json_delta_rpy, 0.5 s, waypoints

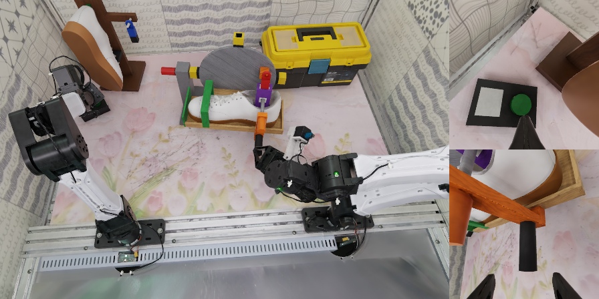R 146 -96 167, 77 36 -53, -12 -74 -66, 61. L 453 463 94, 68 24 -70, 54 -81 24, 0. Camera -192 26 833, 48 -2 -88, -7 -100 -2

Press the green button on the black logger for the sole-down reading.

{"right": {"position": {"x": 0.0, "y": -0.1, "z": -0.1}}, "left": {"position": {"x": 15.3, "y": 4.5, "z": -40.2}, "rotation": {"roll": -0.1, "pitch": 0.9, "yaw": 0.0}}}
